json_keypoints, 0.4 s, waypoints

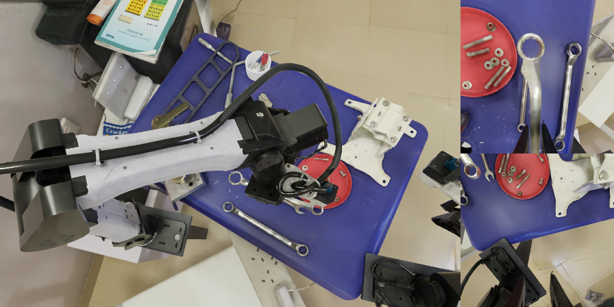R 131 -246 184, 15 22 -96, 83 -55 1, 23. L 131 14 92, -22 -26 -94, -96 21 17, 11. Camera 33 35 664, 27 16 -95, 20 -97 -10
{"right": {"points": [112.3, -272.3, 299.4, 112.8, -233.6, 183.8, 148.8, -257.5, 184.0]}, "left": {"points": [157.5, 45.2, 204.8, 116.3, 17.2, 94.6, 146.0, 10.7, 89.4]}}

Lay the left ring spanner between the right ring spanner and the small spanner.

{"right": {"points": [112.1, -272.3, 299.4, 112.5, -233.4, 183.8, 149.1, -257.7, 184.1]}, "left": {"points": [127.1, 36.2, 165.3, 90.2, 13.6, 53.0, 108.9, 7.4, 49.9]}}
